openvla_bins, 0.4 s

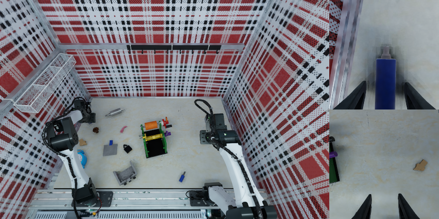R 223 149 767, 0 18 98, 100 -1 1, 39. L -555 73 1064, -19 19 96, 98 -4 21, 56. Camera 879, 0 -65 -76

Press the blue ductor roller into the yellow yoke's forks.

128 128 128 128 128 128 108 128 129 127 126 128 128 43
